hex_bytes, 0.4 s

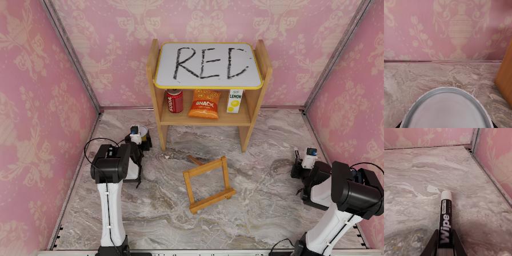R 478 852 504, 13 41 90, 99 0 -14, 18. L -255 839 658, -2 9 100, 100 0 2, 73. Camera 882, 0 77 63, 100 0 0

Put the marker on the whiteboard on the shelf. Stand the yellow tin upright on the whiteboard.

AD96EC6BB87386A7C8F64AF681A7417C885A800687
